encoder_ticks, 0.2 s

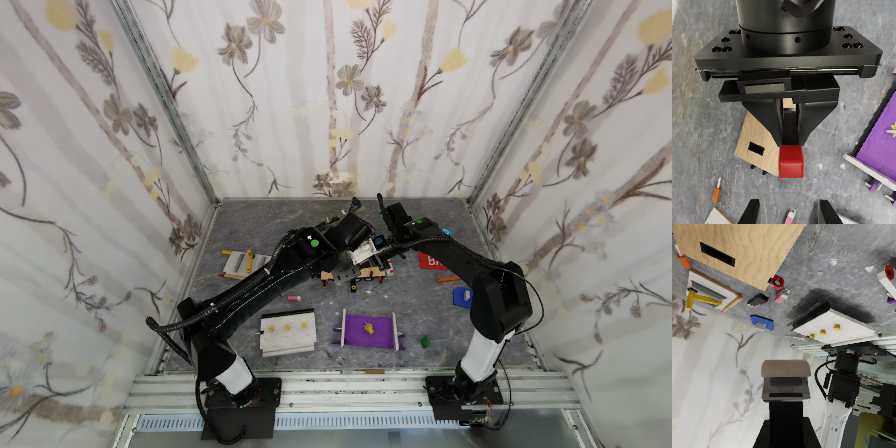R joints 27 104 85 -48 -50 95, 301 -9 178, -14 79 -60, -87 -39 -31, 15. L joints -52 92 98 -65 -9 21, 263 17 260, 43 -28 -86, -87 -37 -32, 32. Camera -127 63 893, 64 -2 -77, -1 -100 1
2351,3230,3012,1501,1482,3125,15,1458,3098,3160,1305,1950,2291,32

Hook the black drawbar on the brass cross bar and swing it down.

2350,3243,3016,1520,1455,3121,0,1458,3106,3164,1301,1934,2283,32
